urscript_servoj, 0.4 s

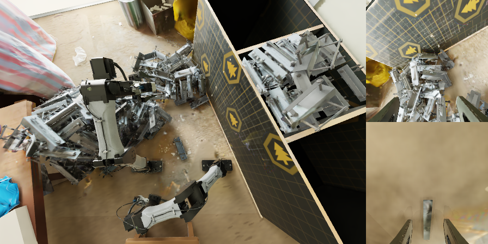R joints 116 135 111 -71 -3 38, -195 156 29, -1 -10 -99, 98 -22 1, 42. L joints 6 100 125 -85 55 92, 363 129 392, 37 -78 -51, -85 -6 -52, 73. Camera 68 6 887, 26 -2 -97, -1 -100 1
servoj([2.0174, 2.3513, 1.9355, -1.2447, -0.0566, 0.6604]) # right
rq_move(139) # right
servoj([0.1006, 1.7514, 2.1841, -1.4865, 0.9519, 1.6076]) # left
rq_move(53) # left

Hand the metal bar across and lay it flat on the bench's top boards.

servoj([2.0208, 2.3567, 1.9360, -1.2446, -0.0549, 0.6619]) # right
rq_move(52) # left
